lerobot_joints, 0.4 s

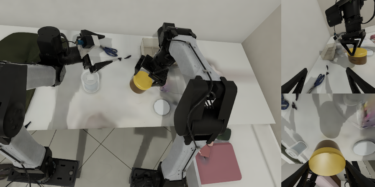R joints 9 114 96 -72 -16 26, 368 -92 120, -3 28 -96, -30 -92 -26, 81. L joints 3 100 45 45 62 31, 414 76 195, 52 -85 -9, -81 -45 -38, 94. Camera -5 -5 699, 46 -12 -88, 10 -98 18
{"right_j1.pos": 9.3, "right_j2.pos": 113.7, "right_j3.pos": 96.1, "right_j4.pos": -71.8, "right_j5.pos": -16.1, "right_j6.pos": 26.5, "right_grip.pos": 86, "left_j1.pos": 3.0, "left_j2.pos": 100.2, "left_j3.pos": 44.7, "left_j4.pos": 44.9, "left_j5.pos": 61.6, "left_j6.pos": 31.3, "left_grip.pos": 99}

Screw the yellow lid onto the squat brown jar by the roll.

{"right_j1.pos": 1.3, "right_j2.pos": 109.5, "right_j3.pos": 100.9, "right_j4.pos": -76.2, "right_j5.pos": -31.5, "right_j6.pos": 19.7, "right_grip.pos": 44, "left_j1.pos": -5.4, "left_j2.pos": 98.9, "left_j3.pos": 44.1, "left_j4.pos": 44.3, "left_j5.pos": 61.6, "left_j6.pos": 31.3, "left_grip.pos": 100}
